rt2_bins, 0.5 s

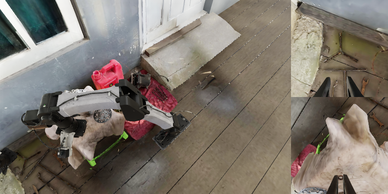R 240 57 349, 1 1 -100, 72 70 2, 10. L 448 408 181, 45 17 -88, 35 -94 -1, 29. Camera -120 -17 1014, 39 -34 -85, -66 -75 -1

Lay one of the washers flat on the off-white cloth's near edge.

0 128 128 128 128 129 129 242 128 128 128 128 128 128 172
